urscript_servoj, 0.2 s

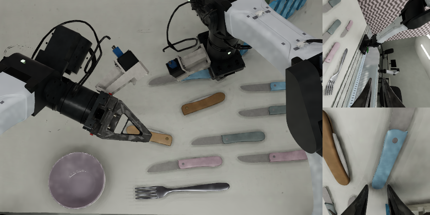R joints 26 128 100 -64 1 -83, 372 -115 16, -3 -3 -100, 93 36 -4, 35. L joints -26 88 57 -47 78 0, 174 35 195, -39 -90 -20, -27 -10 96, 20. Camera -2 -3 853, 32 1 -95, 1 -100 -1
servoj([0.4612, 2.2411, 1.7445, -1.1097, 0.0229, -1.4449]) # right
rq_move(160) # right
servoj([-0.4538, 1.5416, 0.9936, -0.8158, 1.3567, -0.0012]) # left
rq_move(201) # left

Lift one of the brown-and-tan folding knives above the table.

servoj([0.4615, 2.2323, 1.7626, -1.1345, 0.0234, -1.4448]) # right
rq_move(158) # right
